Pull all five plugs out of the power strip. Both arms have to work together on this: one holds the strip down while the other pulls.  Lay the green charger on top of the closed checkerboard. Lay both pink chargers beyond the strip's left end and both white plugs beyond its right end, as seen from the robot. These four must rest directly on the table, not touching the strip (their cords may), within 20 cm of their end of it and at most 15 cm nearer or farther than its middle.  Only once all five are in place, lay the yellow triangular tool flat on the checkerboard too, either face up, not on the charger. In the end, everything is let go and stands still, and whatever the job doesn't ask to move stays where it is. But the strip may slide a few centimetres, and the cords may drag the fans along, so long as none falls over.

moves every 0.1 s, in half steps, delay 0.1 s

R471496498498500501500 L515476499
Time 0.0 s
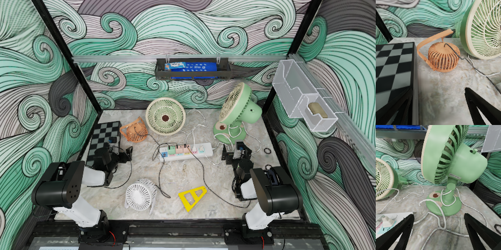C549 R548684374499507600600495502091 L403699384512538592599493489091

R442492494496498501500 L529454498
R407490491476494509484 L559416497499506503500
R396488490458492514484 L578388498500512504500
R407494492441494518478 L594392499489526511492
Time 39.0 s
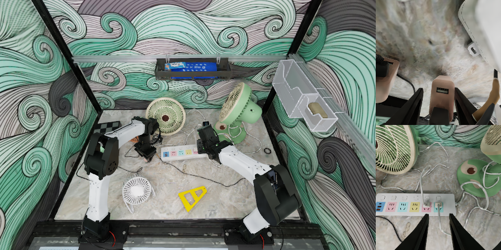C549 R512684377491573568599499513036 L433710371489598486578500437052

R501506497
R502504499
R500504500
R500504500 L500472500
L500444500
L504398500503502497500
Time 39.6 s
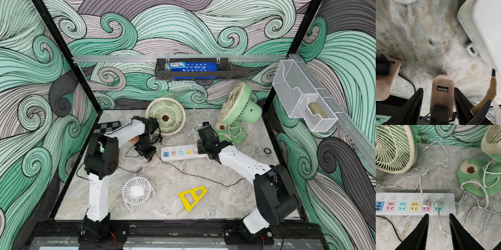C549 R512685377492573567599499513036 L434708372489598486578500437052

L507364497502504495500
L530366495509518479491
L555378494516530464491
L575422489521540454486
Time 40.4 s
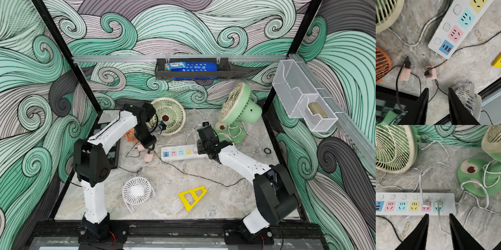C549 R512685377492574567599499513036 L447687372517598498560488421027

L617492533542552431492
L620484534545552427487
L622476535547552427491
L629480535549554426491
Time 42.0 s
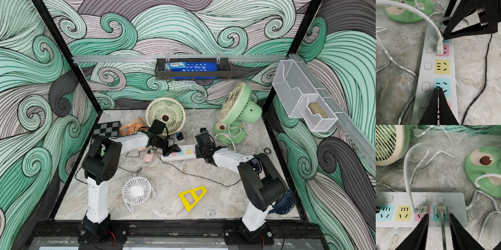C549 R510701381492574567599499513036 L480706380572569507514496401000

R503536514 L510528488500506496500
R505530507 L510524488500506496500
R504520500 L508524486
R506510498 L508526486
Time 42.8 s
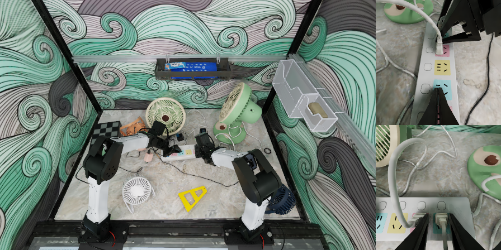C549 R510705384492573568599500513036 L481707380574567508513498401000

R504508494 L503524486
L499524487495502504500
L497524486494500507500
L495524487493500509500
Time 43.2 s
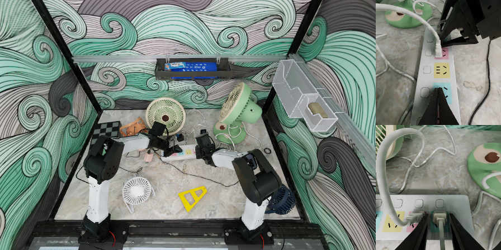C549 R511706383492574567599499513036 L482707380576565507511499401000

L493524488493500509500
L493524488493498509500
L494522489493498509500
L494522489493498509500
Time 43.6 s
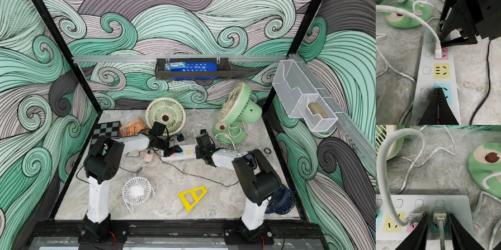C549 R511706383492574567599499513036 L483707380576565507510499401000

L494522489493498509500
L494522489493498509500
L494522489495498508500
L494522489495498508500
L494522489493498509500
L493524488493498509500
R502500499500500500464 L477544474485496516500
R504500500500500500464 L464566462480496525500
R500500500501500502476 L440602437466494541500
R499500498501498502476 L417638412454492554500
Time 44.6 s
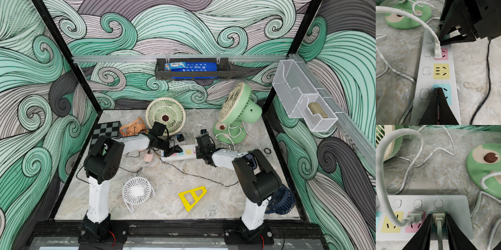C549 R511706383493573567599498512025 L483707380576565507510500401000

R495476510508500505476 L393674387441488570500
R491452521518500508490 L370706365429486585500
R486422535528502513490 L358722353425484590500
R481390550539502517490 L346736342419484597500
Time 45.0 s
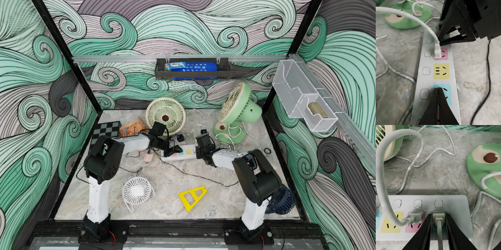C549 R511706383492573568599499512025 L483707380576565507510500400000

R475360565549504522490 L349726344420484594500
R470328578562504528490 L349726344420484594500
R473312576557504526490 L349726344420484594500
R476296573552504523490 L349726344420484594500
R486294554534502515490 L362704358428486587500
R496296536515500507490 L376682372435486578500
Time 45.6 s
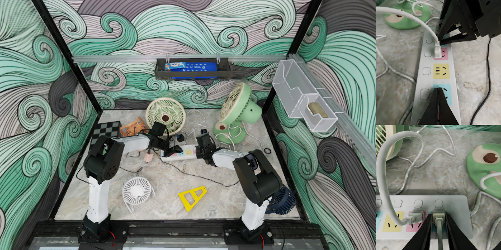C549 R511702384492573567599499513025 L483707380576565507510500400000

R501326521508500503490 L401644396447490563500
R516426481481498490490 L426608423460492547500
R521514464468498484490 L450574446470494535500
R518532469473498487490 L473546469482496520500
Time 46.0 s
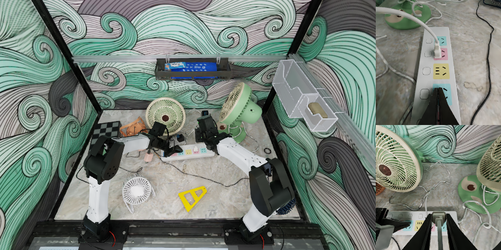C549 R510677387490569572599501513025 L483707380576565508510500400000

R510514488486500492490 L484528480486496514500
R504498500 L494514489492498507500
R502492506 L494516489492498507500
R501488508 L492516490492498507500
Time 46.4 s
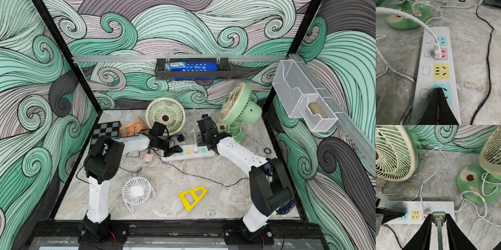C549 R512681385492574567599499513025 L483707380576565508510500400000

R499488509 L492518490490496508500
R501490508 L492516490490496508500
R501496504 L492516490490496508500
L492516490492496507500
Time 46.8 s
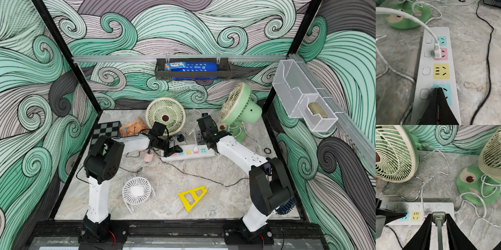C549 R512679386491573567599499513025 L483707380576565508510500400000

L492518490492498507500
L492518490492498507500
L492518490492496507500
L492518490490496508500
L492518490490496508500
L492518490490498508500
L492516490492498507500
L492518490492496507500
L492516490490496508500
R521510481498500501490 L492518490490496508500
R543520462496498500490 L492516490492498507500
R578536430491498499490 L492516490492496507500
R597536407490496502490 L492516490492496507500
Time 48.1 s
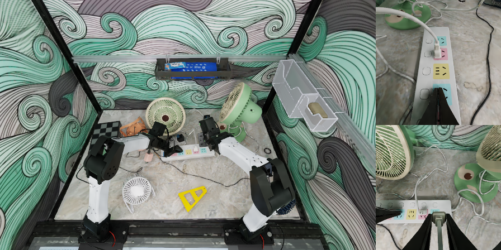C549 R519684381495577564599497512025 L483707380576565508510500400000

R600538402493494505490 L492518490490496508500
R597546405493490505490 L492518490490498508500
R582576428495488504490 L492518490490498508500
R571598450498486505490 L492516490492496507500
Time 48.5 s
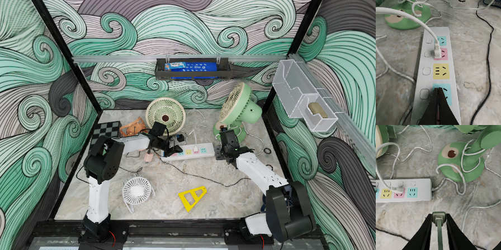C549 R539693366497580559600497509025 L483707380576565508510500400000

R541590478502486506490 L492516490492496507500
R518568497507486506490 L492518490490496508500
R495540515511486507490 L492518490490498508500
R486530514511488507490 L492518490492498507500
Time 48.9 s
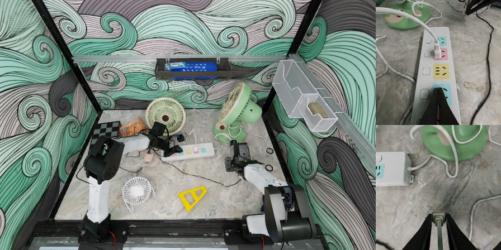C549 R547707362495582556599498511025 L483707380576565508510500400000

R486518509508490505490 L492516490492496507500
R487508505507492506490 L492518490490496508500
R490502502504494505518 L492518490490496508500
R490502497502496506518 L492516490492498507500
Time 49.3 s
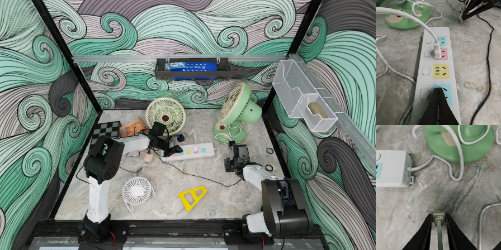C549 R546709363494580559599498513026 L483707380576565508510500400000

R489506493500496506516 L492516490492496507500
R491506493500496504500 L492516490492496507500
R492506490 L492518490490496508500
R495504493 L492518490490498508500
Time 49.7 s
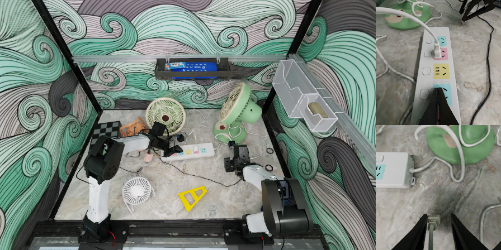C549 R546709363492580560599499514042 L483707380576565508510500400000

R496504495 L492518490492498507500
R498502494 L492516490492496507500
R500502496 L492516490490496508500
R500502496 L492516490490496508500
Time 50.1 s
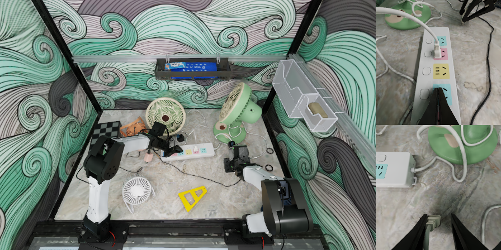C549 R545709363491580560599500515042 L483707380576565508510500400000

R500502496 L492518490492498507500
R500502496 L492518490492498507500
R500502496 L492518490492496507500
R500502496 L492516490490496508500
L492518490490496508500
L492516490492498507500
L492516490492498507500
L492516490492496507500
L492518490490496508500
R502472499 L492516490492496507500
R502442499 L492518490492498507500
R483394506 L492518490492496507500
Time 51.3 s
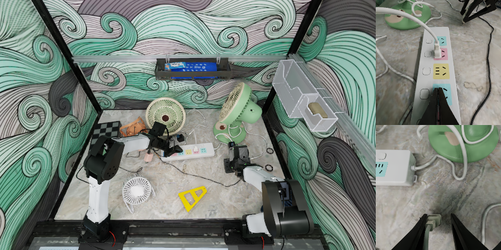C549 R545708361491582557599500515042 L483707380576565508510500400000

R464352524509500501500 L492516490492496507500
R418368533511500502500 L492516490490496508500
R385408529510504503500 L491518488490496508500
R362460525505508502500 L492518490490496508500
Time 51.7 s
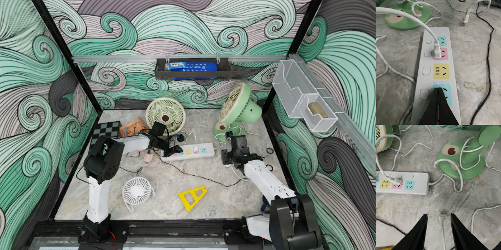C549 R533688365487577562598500520042 L483707380576565508510500400000

R361482534507514502500 L492516490492496507500
R375490548511518502500 L492516490492496507500
R386488560517520504500 L492518490492496507500
R414496567520520507500 L492518490490498508500
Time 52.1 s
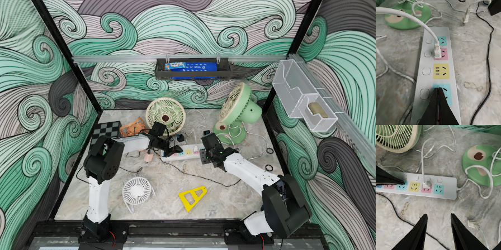C549 R510691366489580559597497522042 L483707380576565508510500400000

R435506570521518509500 L491518488490498508500
R462520568521514509500 L492518490490496508500
R473528570518512508500 L492516490490496508500
R478526566519508510500 L492516490492496507500
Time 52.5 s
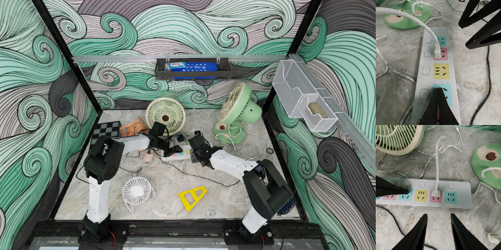C549 R504698372491578562598496518042 L483707380576565508510500400000

R482526560516506509500 L492516490492496507500
R486518554516506509500 L492518490492498507500
R490518547514506508500 L492518490490496508500
R490518540511504507500 L492518490490496508500
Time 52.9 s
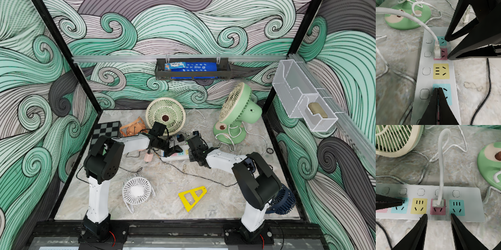C549 R502703377491576564599498517042 L483707380576565508510500400000

R491520538510504505500 L492516490492496507500
R492512531510502503500 L492516490492498507500
R493504526508502503500 L492518490492498507500
R493498522508502503500 L492516490492496507500
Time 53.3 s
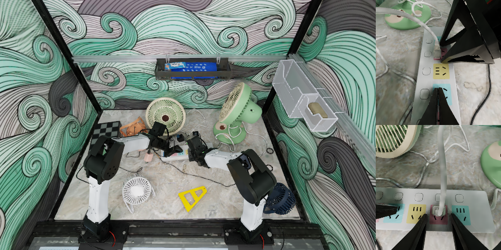C549 R501706379491575565599498516042 L483707380576565508510500400000

R495498521508502503500 L492518490490496508500
R494498519507502502500 L492518490490496508500
R494500519505502502500 L492516490492498507500
R496500517 L492518490492496507500
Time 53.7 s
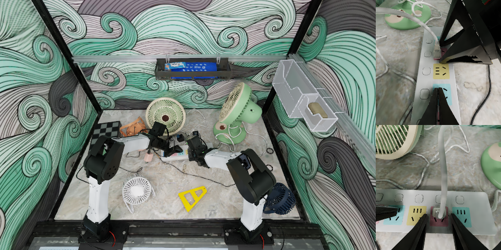C549 R501706380490574566599499516042 L483707380576565508510500400000

R498498511 L492516490492496507500
R500498506 L492516490490496508500
L491518488490496508500
L492518490490498508500
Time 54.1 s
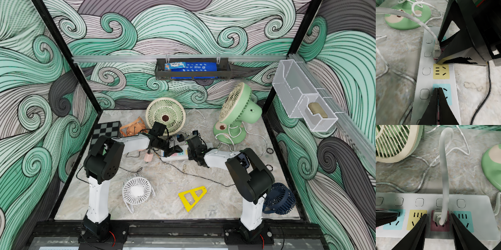C549 R500706382490573567599500515042 L483707380576565508510500400000

L492516490492498507500
L492516490492496507500
L492516490490496508500
R503498501500500500460 L479536478485496516500
R504498500500500500460 L468556467479494523500
